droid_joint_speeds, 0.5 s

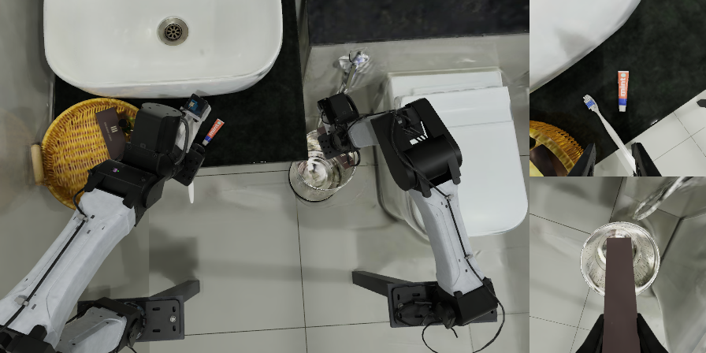R joints 20 157 82 -6 2 1, 398 -167 -237, 15 3 -99, 33 -94 2, 27. L joints -23 85 52 -28 1 13, 328 172 90, 45 -20 -87, -56 -83 -10, 37. Camera 127 37 837, 18 -1 -98, -5 -100 0

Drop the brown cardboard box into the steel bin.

[0.00, 0.39, 0.45, -0.19, 0.00, 0.01, 0.73, -0.01, 0.00, 0.00, 0.00, -0.01, 0.00, 0.62]
